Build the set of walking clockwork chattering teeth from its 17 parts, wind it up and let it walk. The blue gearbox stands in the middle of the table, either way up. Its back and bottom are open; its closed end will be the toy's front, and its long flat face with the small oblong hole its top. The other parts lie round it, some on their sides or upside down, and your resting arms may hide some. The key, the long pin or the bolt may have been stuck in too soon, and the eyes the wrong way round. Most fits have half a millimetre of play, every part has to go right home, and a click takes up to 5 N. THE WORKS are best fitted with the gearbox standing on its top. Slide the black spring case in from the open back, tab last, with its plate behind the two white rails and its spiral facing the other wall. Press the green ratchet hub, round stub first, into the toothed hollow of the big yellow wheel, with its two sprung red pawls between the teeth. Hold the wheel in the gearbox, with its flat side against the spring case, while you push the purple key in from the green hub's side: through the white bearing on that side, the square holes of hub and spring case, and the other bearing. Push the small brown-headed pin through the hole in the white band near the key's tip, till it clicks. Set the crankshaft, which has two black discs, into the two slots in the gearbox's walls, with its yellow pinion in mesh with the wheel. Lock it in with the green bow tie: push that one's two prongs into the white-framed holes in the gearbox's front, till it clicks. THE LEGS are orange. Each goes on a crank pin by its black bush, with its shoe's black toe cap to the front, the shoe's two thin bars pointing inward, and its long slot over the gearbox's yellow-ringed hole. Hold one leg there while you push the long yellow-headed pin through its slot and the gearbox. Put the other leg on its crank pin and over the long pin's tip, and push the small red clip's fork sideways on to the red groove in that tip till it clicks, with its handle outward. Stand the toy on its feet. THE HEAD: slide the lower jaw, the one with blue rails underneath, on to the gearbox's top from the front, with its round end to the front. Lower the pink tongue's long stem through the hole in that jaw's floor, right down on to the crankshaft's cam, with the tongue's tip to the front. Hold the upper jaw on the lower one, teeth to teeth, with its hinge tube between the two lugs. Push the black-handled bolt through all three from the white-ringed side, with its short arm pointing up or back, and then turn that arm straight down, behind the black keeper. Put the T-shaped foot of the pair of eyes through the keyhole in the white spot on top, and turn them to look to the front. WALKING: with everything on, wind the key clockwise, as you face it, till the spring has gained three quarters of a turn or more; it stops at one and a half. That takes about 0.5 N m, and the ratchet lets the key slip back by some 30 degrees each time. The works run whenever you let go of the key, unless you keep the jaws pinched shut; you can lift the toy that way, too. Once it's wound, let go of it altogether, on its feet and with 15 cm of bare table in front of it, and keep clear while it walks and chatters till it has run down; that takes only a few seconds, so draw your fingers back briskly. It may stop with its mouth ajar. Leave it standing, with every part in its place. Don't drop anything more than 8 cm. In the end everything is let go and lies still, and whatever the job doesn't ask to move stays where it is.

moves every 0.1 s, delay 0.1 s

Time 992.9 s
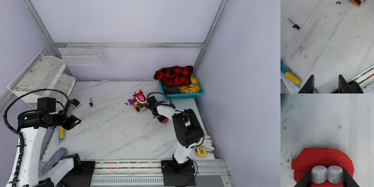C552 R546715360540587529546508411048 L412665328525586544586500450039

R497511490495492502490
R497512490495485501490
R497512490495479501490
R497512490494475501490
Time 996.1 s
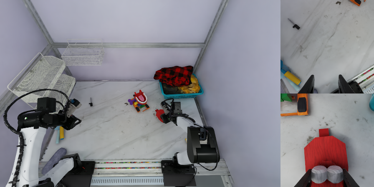C552 R546715361476583551589498546048 L412665328525586544586500450039

R498507491495499500490
R499497499500500500490
R499498499
R500498499
R500498499
R499498499
R499498499
R499498499
R499498499
R499498499
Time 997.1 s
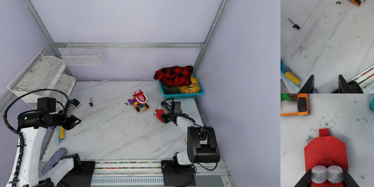C552 R546715361476583550589498546048 L412665328525586544586500450039

R499498499
hold
hold
hold
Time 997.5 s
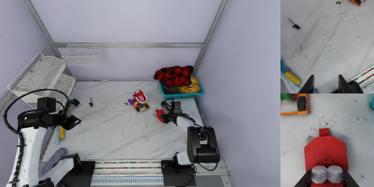C552 R546715360476583550589498546048 L412665328525586544586500450039

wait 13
R500504496499500500490
R501508493497500500490
R501511490496501500490
R501513488495501500490
R501515486494500500490
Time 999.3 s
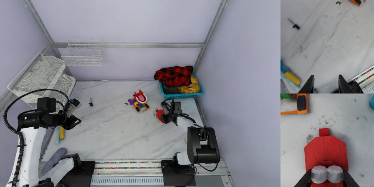C552 R547715360477584550589498546048 L412665328525586544586500450039

R502517484493501500490
R501519482492501500490
R501522479491501500490
R502522480491501500490
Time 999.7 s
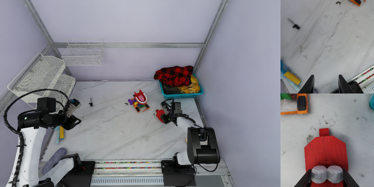C552 R547715360477583551589497546048 L412665328525586544586500450039

R502521480490501500490
R502521480490501500490
R502521480490494499490
R502520481490487499490
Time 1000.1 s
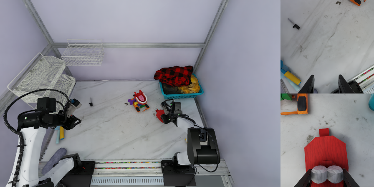C552 R547715360476583551589497546048 L412665328525586544586500450039

R501520481490488499490
R500520482490491498490
R501520482490495498490
R501520482490497498490
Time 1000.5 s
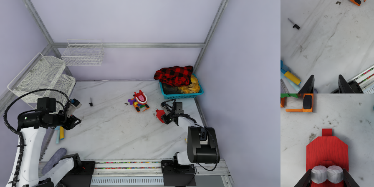C552 R547715360472582549584497553048 L412665328525586544586500450039

R502520482490498499490
R502520482489499499490
R501520482489500499490
R501520482490500499490
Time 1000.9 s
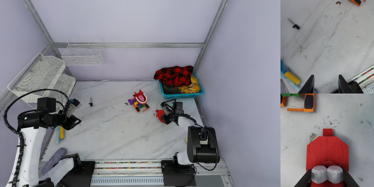C552 R547715360471582549584497555048 L412665328525586544586500450039

R502520482490500499490
R501509491495500499490
R499498499500500500490
R499498499
R499499499
R500499499
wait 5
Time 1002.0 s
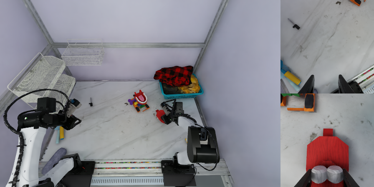C552 R547715359471583549583497555048 L412665328525586544586500450039

hold
hold
hold
R500499501500500500514
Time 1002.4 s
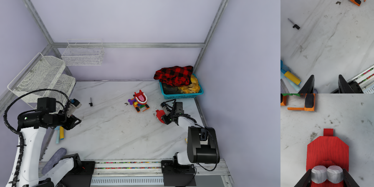C552 R547715359471583548583497555048 L412665328525586544586500450039

R500499501500500500512
R500499501500500500511
R500497504
R500496506503500500500
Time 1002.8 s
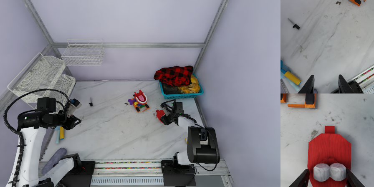C552 R547715358471584546584498555059 L412665328525586544586500450039

R500496506503500500500
R500496506503500500500
R500496506503500500500
R500496505
R500497504
R500498502
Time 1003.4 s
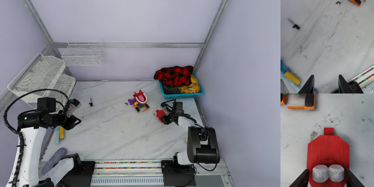C552 R547715359471583548584497555059 L412665328525586544586500450039

hold
hold
hold
hold
R502493496500500500533
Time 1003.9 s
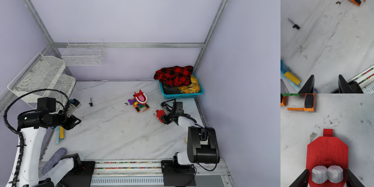C552 R547714359471583548584497555059 L412665328525586544586500450039

R505486491500500500533
R507480486500500500518
R508480482
R503493482496501501500
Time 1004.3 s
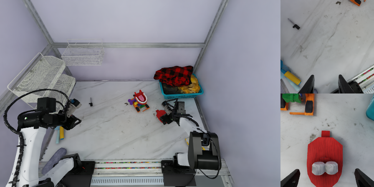C552 R548709359473581552584494553091 L412665328525586544586500450039

R498506484495502502500
R496512486494501503500
R497513487494501502500
R497512488495500502500
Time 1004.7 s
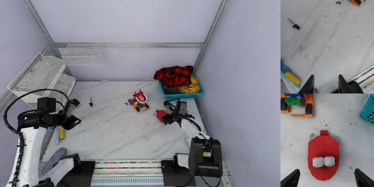C552 R550706357474580554585493552091 L412665328525586544586500450039

R497512489495500502500
R497512489495500502500
R497511489495500502500
R497509491496500502500
R498506494497500501500
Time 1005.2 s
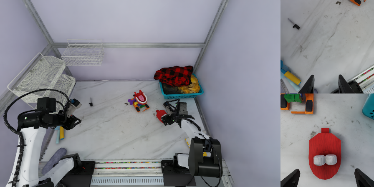C552 R549707356473581552585495552091 L412665328525586544586500450039

R498504496
R498502497
R498502498
R499501498
